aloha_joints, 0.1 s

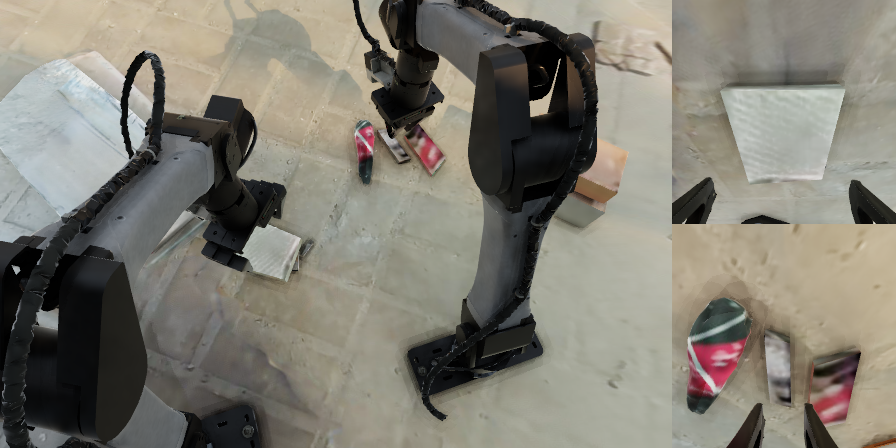R joints -3 119 93 -65 -1 -14, 388 -238 54, -3 2 -100, 18 -98 -2, 29. L joints -28 103 72 -62 14 -75, 253 43 65, -15 -18 -97, 74 -68 1, 93. Camera -2 15 697, 36 -13 -92, -31 -95 2
[-0.480, 1.792, 1.249, -1.079, 0.237, -1.303, 1.00, -0.058, 2.078, 1.620, -1.139, -0.016, -0.238, 0.31]

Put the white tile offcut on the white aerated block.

[-0.483, 1.781, 1.208, -1.025, 0.233, -1.321, 1.00, -0.062, 2.070, 1.622, -1.128, -0.008, -0.244, 0.32]
